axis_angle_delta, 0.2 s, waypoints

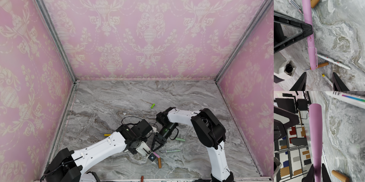R 168 4 63, -70 63 -35, 25 -25 -94, 10. L 191 79 96, 23 -21 -95, -68 66 -31, 43. Camera -93 111 891, 63 -3 -78, -2 -100 2

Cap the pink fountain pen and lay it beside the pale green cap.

right position: 2.4 -1.9 0.5; rotation: -0.12 -0.25 -0.96 12.5; gripper: 0.4
left position: 1.4 -0.8 1.2; rotation: -0.37 0.52 0.77 4.1; gripper: 3.3
